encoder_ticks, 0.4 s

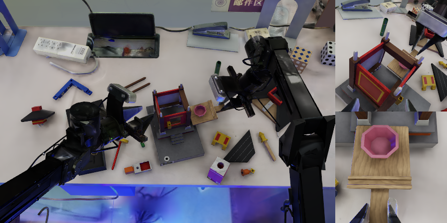R joints 8 146 138 -87 -33 -99, 456 -158 68, -15 53 -83, 97 25 -2, 17. L joints -24 86 47 16 22 -6, 379 64 170, 62 -69 -38, -64 -72 28, 46. Camera 0 -2 862, 48 1 -88, -1 -100 -1
2139,3706,3616,1056,1675,920,17,1774,3028,2584,2232,2296,1975,46

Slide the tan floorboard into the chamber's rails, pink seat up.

2084,3644,3457,1151,1581,942,2,1842,3161,2749,2006,2354,2238,0
